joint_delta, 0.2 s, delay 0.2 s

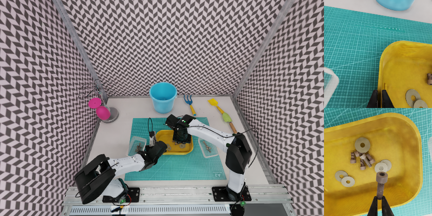R joints 47 110 94 -71 8 60, 269 -46 105, 12 -7 -99, -22 -98 4, 7. L joints -51 81 31 2 -36 -44, 279 117 63, 78 -5 -62, 5 -99 15, 7. Camera -87 66 882, 63 1 -78, -1 -100 -2

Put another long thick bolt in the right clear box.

R410371375525485370495 L500500500500500500495
